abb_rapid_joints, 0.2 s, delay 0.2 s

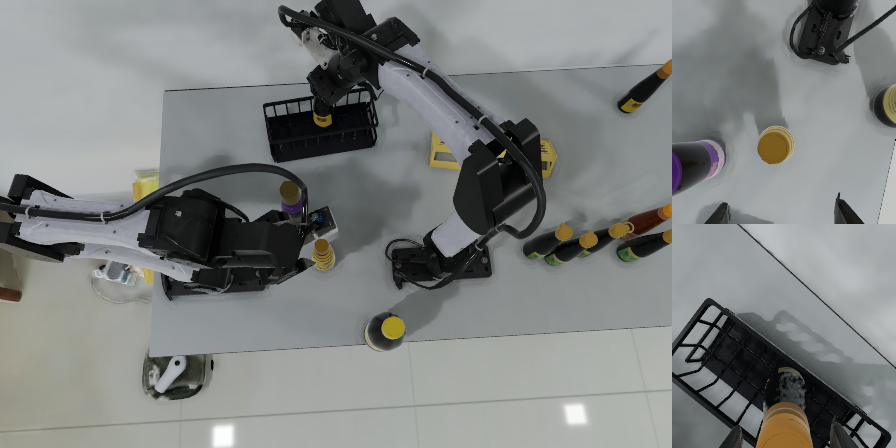R joints 31 89 79 -51 -6 -10, 319 -12 195, 36 35 -86, 69 -72 -1, 44. L joints -101 44 52 -67 -14 -24, 6 41 194, 15 -53 -84, -96 -29 1, 53. Camera -173 -8 939, 28 -1 -96, -6 -100 0
T_ROB_R: MoveAbsJ [31.4,88.9,79.0,-50.6,-6.0,-10.2], vmax, fine, tool0;
T_ROB_R: g_MoveTo 43.8;
T_ROB_L: MoveAbsJ [-100.6,44.3,51.6,-67.2,-13.7,-23.6], vmax, fine, tool0;
T_ROB_L: g_MoveTo 53.1;

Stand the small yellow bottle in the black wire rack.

T_ROB_R: g_MoveTo 44.7;
T_ROB_L: MoveAbsJ [-100.5,44.5,49.7,-67.0,-13.7,-23.0], vmax, fine, tool0;
T_ROB_L: g_MoveTo 54.6;
